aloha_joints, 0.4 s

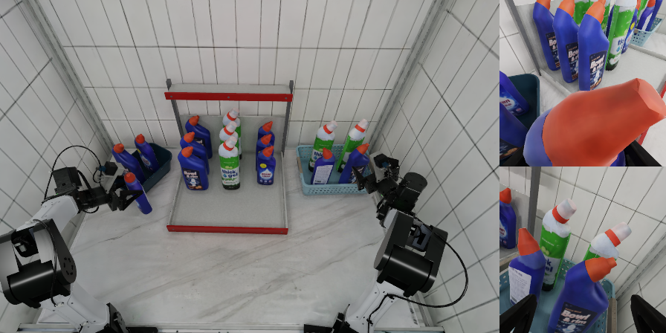R joints -24 107 58 43 -47 -24, 485 -444 207, 96 29 -7, 29 -89 34, 91. L joints 25 98 64 -19 63 50, 410 326 176, 61 -70 -37, -75 -66 1, 67. Camera -116 -57 900, 65 1 -76, 1 -100 0
[0.430, 1.707, 1.114, -0.340, 1.100, 0.872, 0.73, -0.423, 1.861, 1.007, 0.750, -0.815, -0.423, 0.98]

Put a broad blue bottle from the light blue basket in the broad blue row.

[0.431, 1.709, 1.113, -0.330, 1.122, 0.880, 0.29, -0.459, 1.928, 1.061, 0.699, -0.899, -0.439, 0.99]
